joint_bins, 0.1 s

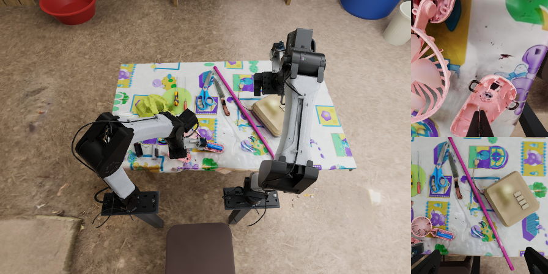R joints -13 77 99 -84 -6 -11, 277 -275 321, 48 0 -88, -1 -100 -1, 94. L joints -43 95 50 -44 1 41, 191 46 22, 0 -3 -100, -99 -10 0, 3. Camera -190 -35 885, 47 -3 -88, -5 -100 1

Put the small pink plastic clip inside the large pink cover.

128 128 128 128 128 128 255 128 129 128 129 128 128 0
